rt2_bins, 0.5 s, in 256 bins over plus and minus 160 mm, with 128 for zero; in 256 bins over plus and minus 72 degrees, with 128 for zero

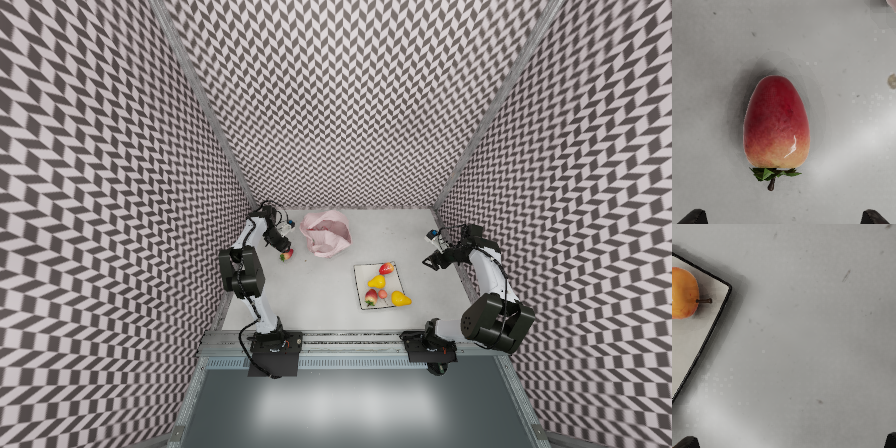R 292 -347 170, 38 30 -88, 57 -82 -3, 80. L 385 330 112, 11 -11 -99, -58 -82 2, 69. Camera -107 66 900, 63 0 -78, 0 -100 0

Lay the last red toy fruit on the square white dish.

0 128 128 128 128 128 128 34 141 129 85 129 124 127 41
